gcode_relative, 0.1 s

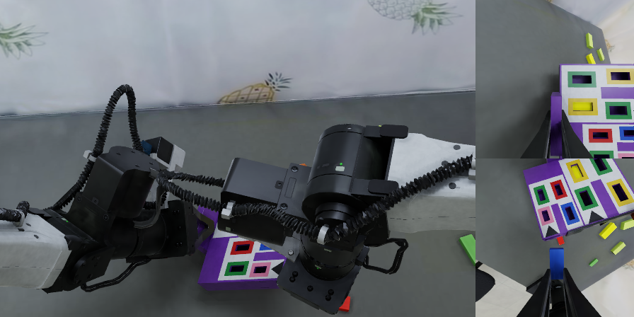R 120 -80 151, 19 -7 -98, 82 -54 19, 18. L 243 51 58, 39 -64 -66, -29 -77 58, 12. Camera -183 35 808, 58 -4 -81, -7 -100 0

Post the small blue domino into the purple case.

T1 G91 G1 X0.2 Y0.4 Z0.4 A0.0 B0.0 C0.0 S0.0
T2 G91 G1 X0.0 Y0.0 Z0.0 A0.0 B0.0 C0.0 S0.0
